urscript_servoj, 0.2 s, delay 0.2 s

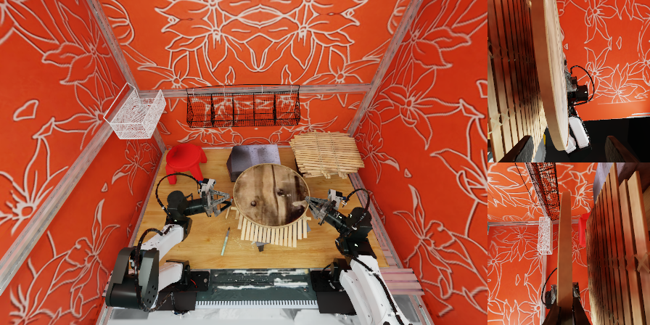R joints -4 30 12 16 -50 89, 236 -194 226, 70 71 -2, -3 0 -100, 9. L joints -6 67 20 52 74 -91, 232 120 241, 19 -98 3, -7 2 100, 63. Camera -159 35 909, 66 2 -75, 0 -100 -3
servoj([-0.0765, 0.5266, 0.2134, 0.2724, -0.8667, 1.5524]) # right
rq_move(229) # right
servoj([-0.1045, 1.1662, 0.3501, 0.9084, 1.2831, -1.5964]) # left
rq_move(81) # left

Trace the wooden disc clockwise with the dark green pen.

servoj([-0.0764, 0.5240, 0.2247, 0.2873, -0.8668, 1.5554]) # right
rq_move(255) # right
servoj([0.0620, 0.9251, 0.3213, 0.3191, 1.2426, -1.3636]) # left
rq_move(84) # left
